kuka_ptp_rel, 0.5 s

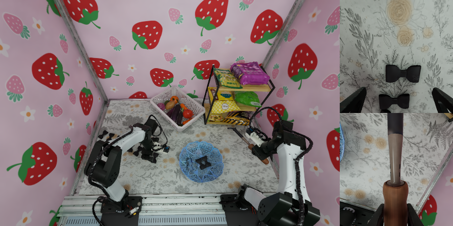R joints -27 63 62 -74 -7 -54, 197 -381 179, 30 -1 -95, 44 -89 15, 30. L joints -25 96 62 -54 10 79, 254 152 54, -4 -18 -98, -97 24 0, 91. Camera -123 58 885, 63 -1 -77, -2 -100 0

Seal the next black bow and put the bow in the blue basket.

R: GRIP(11.6)
L: PTP_REL {A1 -0.12, A2 -0.10, A3 -0.25, A4 0.26, A5 -0.02, A6 0.01}
L: GRIP(90.9)
